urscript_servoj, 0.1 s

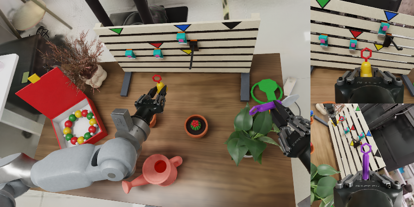R joints 16 -29 -88 133 3 12 7, 385 -305 295, 87 41 -25, 41 -35 84, 16. L joints 37 -54 40 -123 -71 6 -72, 494 10 189, 88 -18 -44, -10 -98 19, 28. Camera 162 -186 857, 36 28 -89, 11 -96 -26
servoj([0.2797, -0.5022, -1.5322, 2.3183, 0.0475, 0.2034, 0.1268]) # right
rq_move(215) # right
servoj([0.6399, -0.9493, 0.6979, -2.1414, -1.2438, 0.1125, -1.2605]) # left
rq_move(186) # left

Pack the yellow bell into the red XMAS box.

rq_move(255) # right
servoj([0.6557, -0.8924, 0.6248, -2.1950, -1.3623, 0.1088, -1.2882]) # left
rq_move(255) # left
